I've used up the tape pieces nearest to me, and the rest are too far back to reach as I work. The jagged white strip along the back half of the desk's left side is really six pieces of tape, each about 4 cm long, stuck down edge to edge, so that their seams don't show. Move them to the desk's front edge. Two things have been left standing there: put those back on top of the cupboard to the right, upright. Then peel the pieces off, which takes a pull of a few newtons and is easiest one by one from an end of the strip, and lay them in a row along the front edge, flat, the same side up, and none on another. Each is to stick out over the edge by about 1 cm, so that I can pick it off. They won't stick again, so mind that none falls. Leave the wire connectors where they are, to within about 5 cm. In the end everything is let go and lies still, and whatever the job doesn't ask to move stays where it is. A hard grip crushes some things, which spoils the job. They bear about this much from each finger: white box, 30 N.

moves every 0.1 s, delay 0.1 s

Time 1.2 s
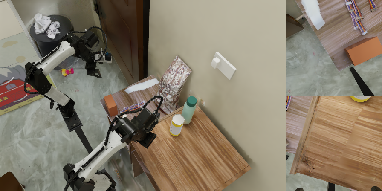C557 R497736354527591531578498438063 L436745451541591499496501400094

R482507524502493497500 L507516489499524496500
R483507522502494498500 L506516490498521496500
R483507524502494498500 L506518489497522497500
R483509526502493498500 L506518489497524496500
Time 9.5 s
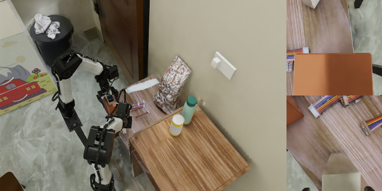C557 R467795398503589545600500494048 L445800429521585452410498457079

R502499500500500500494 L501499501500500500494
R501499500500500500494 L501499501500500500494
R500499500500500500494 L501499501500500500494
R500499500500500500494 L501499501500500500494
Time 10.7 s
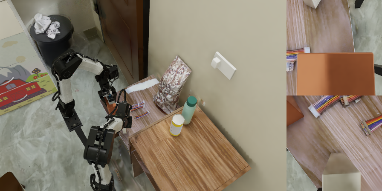C557 R467795398503589545600500494023 L445800429522585452410499457052

R500499500500500500494 L499500500500500500494
R500500500500500500494 L499500500500500500494
R500500500500500500494 L499500499500500500494
R500500500500500500494 L499500499500500500494
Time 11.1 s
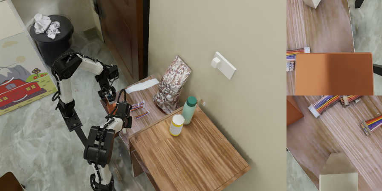C557 R467795398503589545600500494017 L445800429522585452410499457046

R500500500500500500494 L499500499500500500494
R500500500500500500494 L499500500500500500494
R500500500500500500495 L499500500500500500495
R500500500500500500507 L499500500500500500507
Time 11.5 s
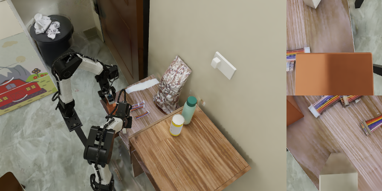C557 R467795398503589545600500494015 L445800429522585452410499457044

hold
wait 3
R500492499 L500491500
R501484499 L500483499
R502469497 L500468500500499500500
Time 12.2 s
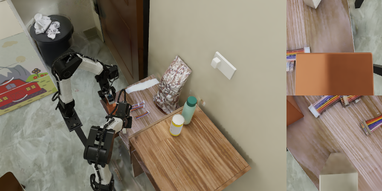C557 R467795397503590544600500494016 L444800429521585452410498457044

R503455497 L502453501501497499500
R506437497503504499500 L504443503501491499500
R508429496503508499500 L502440501500486500500
R509427491501511499500 L499441499498482502500
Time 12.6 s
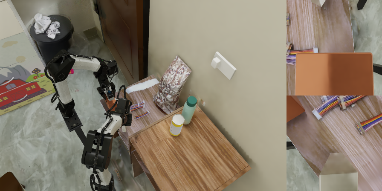C557 R468780398503589545600500493016 L446786430526586455412502452044

R510429486499514500500 L498442498497480502500
R511432481498515500500 L499442499497479502500
R512432479497516500500 L499442500497478501500
R517435472497517499500 L500441500497478501500
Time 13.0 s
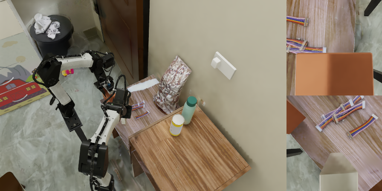C557 R469758397507588546599501483016 L446770430533586460422501437044

R521436467497518499500 L500441500497477501500
R526454458497518499500 L503447497498478501500
R528468453497516499500 L506454493498479501500
R527480452497514499500 L507461491499480501500
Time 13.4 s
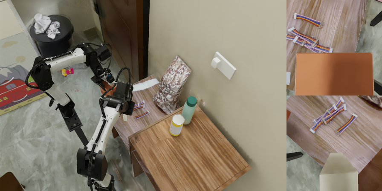C557 R476742389514589544595501468016 L447754430540585466437499423044

R527486455498513499500 L514468483500485500500
R527490458500511498500 L520473478502488500500
R527493459500509498500 L526476474503491499500
R517498470499505499500 L522480487504492497500
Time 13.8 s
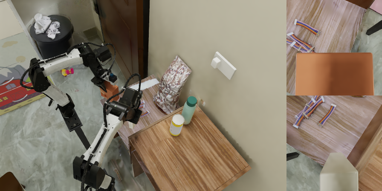C557 R486738377521589541589500454016 L451748420539586465443493418044

R515501471499504499500 L526484489505491496500
R516503470499503500500 L531487488506492494500
R521502463500505500500 L539487480507493493500
R514499472500503499500 L537486488506494491500
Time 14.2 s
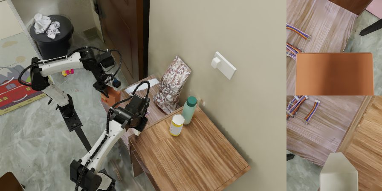C557 R494739367524590537585499447016 L454748410535587466445490417044

R512500474501502499500 L541486490506492491500
R513501472500502500500 L544488488506492491500
R519502465500504500500 L549489480506493491500
R513501474 L543488486505494490500
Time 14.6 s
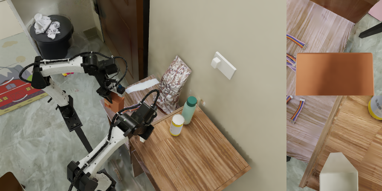C557 R501738358527589535580499441016 L460748402534588467446490417044

R511501475501501500500 L545487487505492489500
R512501473501501500500 L547485484505492488500
R518501467501503500500 L552484476505493488500
R511501475 L546485482504494488500
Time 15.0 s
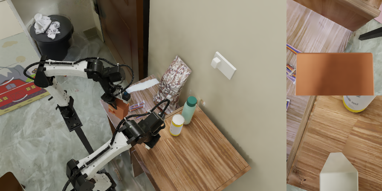C557 R508738349530589534576499435016 L466748394534589469447491416044

R510501477501500500500 L547485484503493488500
R512501476501501500500 L548485481503492488500
R518501469501504500500 L553484472503493487500
R513501478 L547485478503494487500
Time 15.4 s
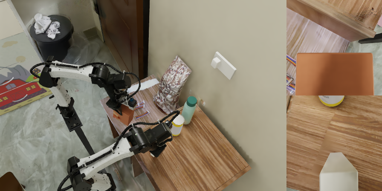C557 R514738339532589532572499430016 L474748386534589471449492415045

R514501480501501500500 L547485480502494487500
R518501478501501501500 L549483479502493487500
R524501471501503501500 L554482471502494487500
R519498480 L546485476502495488500
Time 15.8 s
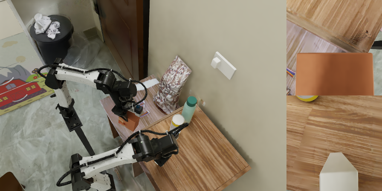C557 R519740330533590529567500426016 L481748377535589473450493414045

R518496482501500498500 L544486476502494488500
R519495480502501498500 L545486476502493489500
R525495472502504499500 L550485469501493488500
R519497479502503499500 L541488476501494490500
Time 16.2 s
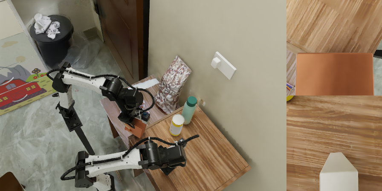C557 R526739321535590527562499422016 L490747368538588473451495413045

R519498481501502499500 L537492478502494492500
R519498480502502499500 L538491478502494492500
R523498476502503499500 L541489474502494491500
R520499478502503499500 L535492476502495492500
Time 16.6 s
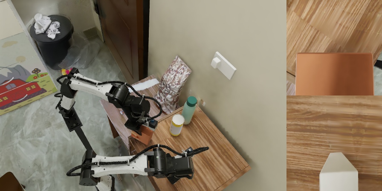C557 R532739313536590525557499418016 L498747359540588473452495412045

R513505489 L527501485502495493500
R508508496 L522506493502495493500
R507511499502498498500 L520507497502495493500
R508514499501498498500 L521509496502495492500
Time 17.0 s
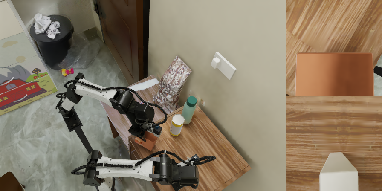C557 R534742310535590524556501417016 L500749355538589474453494412045

R508514499501499497500 L523509495502496491500
R509511499501499496500 L524508493502496491500
R509508499501499496500 L525504494501497490500
R509506499501499496500 L524507495501497490500
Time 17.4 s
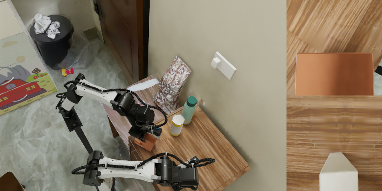C557 R534745309534591524556501417016 L500751355538589475454495412045

R508507500501499496500 L524510496501497491500
R507508500501499496500 L522511497502497491500
R506506500501499496500 L520509499502496493500
R507502500501499496500 L518508499502496493500
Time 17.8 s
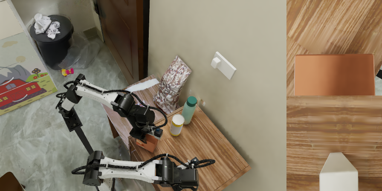C557 R534747309534591524556501417016 L502752353540588474453495412045

R506500500501499496500 L517508500503496494500
R506500500501499496500 L517507500503496494500
R506500500501499496500 L517507501503497494500
R505500500501499497500 L517507501503497494500
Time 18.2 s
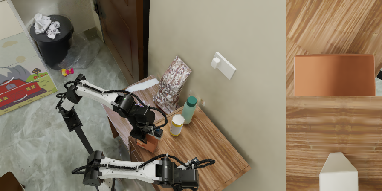C557 R535747309536590524556500417016 L502752353541587474454495412045

R502500501 L516507500502497494500
L515506500502497495500
L512506500501498496500
L508505501
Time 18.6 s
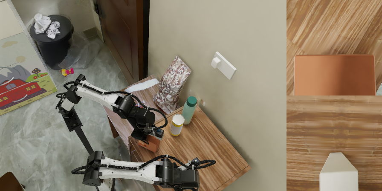C557 R536747309537589525556500417016 L505752353546586476455499411045

L505505501
L501505501
L500505501
L500505501
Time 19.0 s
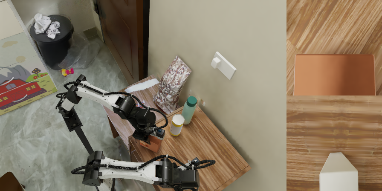C557 R536747309537589525556500417016 L506752353547585476456499410045

R499500500500500500540 L500505501501500502540
R499500500500500500540 L500505501501500502540
R499499500500500500540 L498501501500501501528
R500498500500500500540 L497488500498501499506
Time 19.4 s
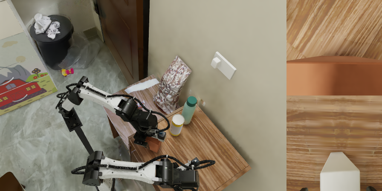C557 R536748309537589525556500417063 L507758353545587479456500410087

R500498500500500500531 L496484500
R500498500500500500512 L496484499
L496484499
L496485500
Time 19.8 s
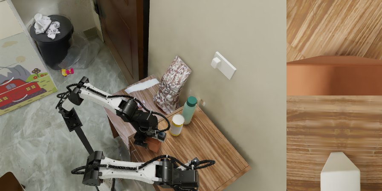C557 R536748309537589526556500417093 L507758353545587479456500410089

L497485500
L497487500
L497490499
R499491499500500499500 L495486500
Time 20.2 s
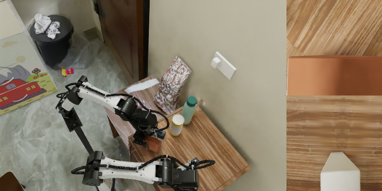C557 R536748309537589526556500417093 L506754354546586478456500410089

R497484498501500498500 L494481501
R494471496502500497500 L491467503
R490463494502500497500 L489454504
R484454492503500497500 L481452517500498501500
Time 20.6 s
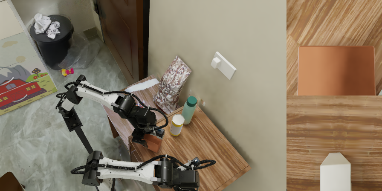C557 R536741308541587526556499417093 L505747354546586477456500410089

R479451492504499497500 L473457530500495504500
R473462491506499496500 L469477540501493507500
R470474491508498494500 L472492546501490508500
R469484492509498494500 L474504545500489509500
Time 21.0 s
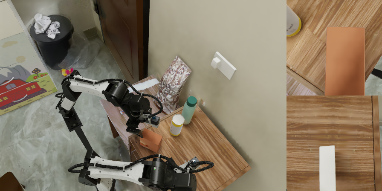C557 R532725303550582529554496416093 L497734364547586479461500408089

R478494497508497496500 L482513530500492509500
R480499498508496496500 L485515528500492508500
R480500496509496495500 L485514529499492508500
R476497492510497493500 L481513536499490508500
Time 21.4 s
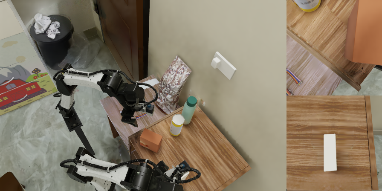C557 R525721299557575533554496416093 L490736375542589484468498405089

R481496497509496494500 L486507529499491506500
R488500505507495498500 L485506529499491506500
R495506509505494501500 L483509530499492507500
R497509507505496503500 L479515536499490509500
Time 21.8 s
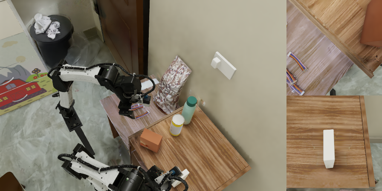C557 R521717297563569537555495416093 L485735385541590487477496403089

R498510505504498504500 L483513529499492508500
R498511504504499504500 L485514528499492507500
R498509502503499504500 L485517529499492508500
R499506501502500503500 L483522535499491509500
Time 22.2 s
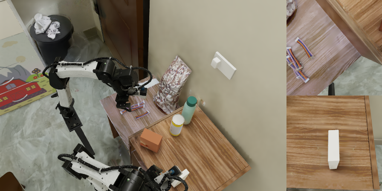C557 R520719298561569540556498417093 L480737396537592490486495401089

R500503500 L488518528499492507500
R501503499 L489521526499493507500
R502503499 L490525526499493508500
R502502499 L489530532499492509500
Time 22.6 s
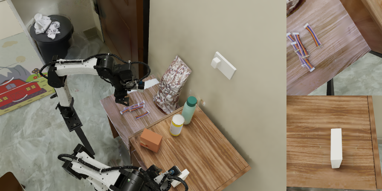C557 R520719298560569540556499417093 L475742406532594493497494400089

R502502499 L494524526499494506500
L497526523499495505500
L501528522499495504500
L502534527499493504500
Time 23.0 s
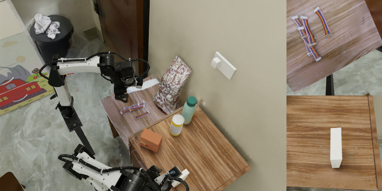C557 R520720298560569541556500417093 L472749415525597495507493400089

L504528522500494503500
L505530522500495503500
L507534523500494503500
L506543529500493505500
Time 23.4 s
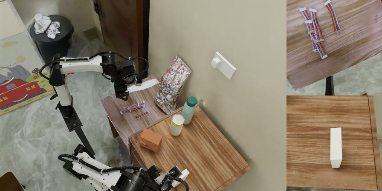C557 R520720298560569541556500417093 L470756422523597497515493401089

L506537525500494505500
L507541524500494506500
L506545525500494507500
L504552530500493509500
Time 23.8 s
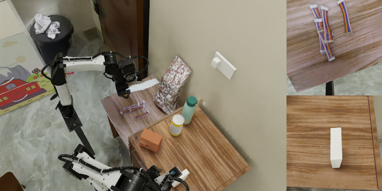C557 R520720298560569541556500417093 L470763429521598498523493403089

L503545526500494508500
L503545526500494508500
L502545527501493508500
L500551533501492509500
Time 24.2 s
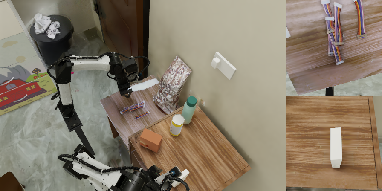C557 R520720298560569541556500417093 L471771436517599498530493405089

L498546527500493509500
L497547526500493509500
L497547528501493509500
L496553532501491510500
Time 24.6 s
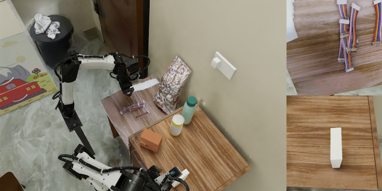C557 R520720298560569541556500417093 L471780444513599498538493408089

L495547527501492510500
L495546527501492510500
L496545529501491509500
L496547533501490510500
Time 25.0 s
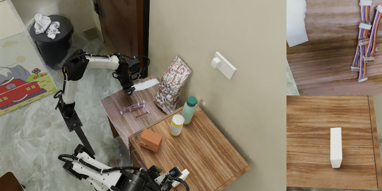C557 R520720298560569541556500417093 L469791452506600497545495411089

L497541530502491508500
L499535527502494506500
L500530523502496505500
L500530523502497504500
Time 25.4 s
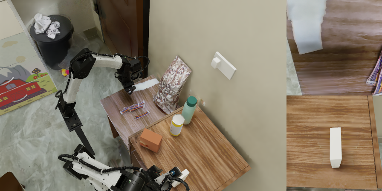C557 R520720298560569540556500417093 L469798459504600498551497414089

L497531521502498505500
L496529518501499505500
L497527515501500505500
L497526514501501505500
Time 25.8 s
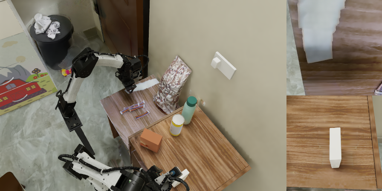C557 R520720298560569540556500417093 L469801462503600499553497415089

L497525513501501505500
L496525513501501505500
L496526513501501505500
L495524511501501505500
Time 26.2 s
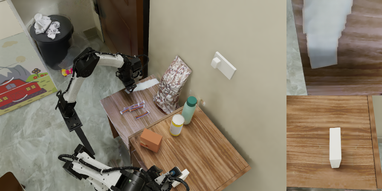C557 R520720298560569540556500417093 L469802464503600499553497415089

L496523509501501505500
L496521507501501505500
L496520506500501505500
L495520506500500506500
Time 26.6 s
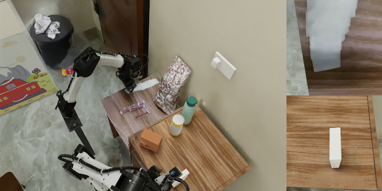C557 R520720298560569540556500417093 L469803465504600499553497415089

L495520506500500506500
L494519504500500505500
L495513502500500504500
L497505501
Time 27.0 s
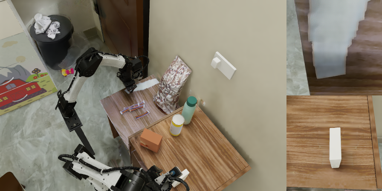C557 R520720298560569540556500417093 L468808466500600499553499415089

hold
hold
hold
hold
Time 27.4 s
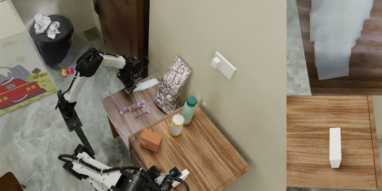C557 R520720298560569540556500417093 L468808467499600500553500415089

L503506503500500500465
L505511508500500500465
L505517508500500500481
L503519506
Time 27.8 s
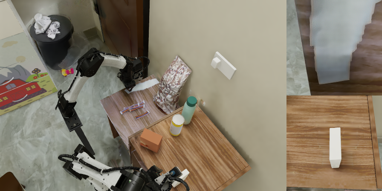C557 R520720298560569540556500417093 L469811468499600500553500415055

L501517503
L502514502
L501511501
L500511500
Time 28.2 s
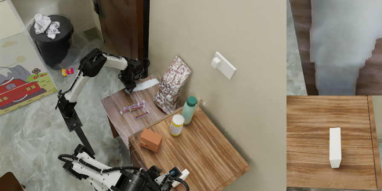C557 R520720298560569540556500417093 L470815469499600500553500415055

L498511499
L497510499
L496511498
L496512497
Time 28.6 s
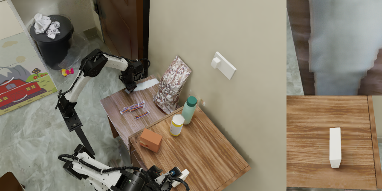C557 R520720298560569540556500417093 L470817470500600501553500415055

L495512497
L494510496
L494507496
L494506496
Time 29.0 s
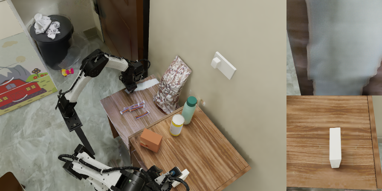C557 R520720298560569540556500417093 L471818470501600501553500415055

L493506496
L493506495
L493505495
L493505495
L493505495
L495499497
L497493499
L494493496
L492493494
L490493493
L490496493
L490499493
L492499494
